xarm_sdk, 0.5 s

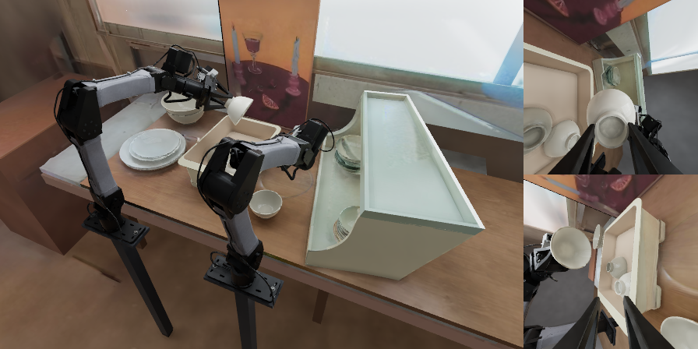R 340 -158 213, 49 79 -37, 9 -47 -88, 34. L 423 29 292, 47 -77 -43, -4 -51 86, 45. Camera -409 -481 850, 67 31 -68, 41 -91 -1
right.set_servo_cartesian([339.9, -158.0, 213.1, -112.7, -17.4, -24.6])
right.set_gripper_position(312)
left.set_servo_cartesian([422.9, 29.2, 292.1, 116.6, -15.5, 24.0])
left.set_gripper_position(419)

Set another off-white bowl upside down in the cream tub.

right.set_servo_cartesian([278.1, -210.7, 138.7, -142.4, -23.3, -15.5])
right.set_gripper_position(316)
left.set_servo_cartesian([433.3, 10.3, 267.3, 145.4, -25.5, 11.5])
left.set_gripper_position(0)
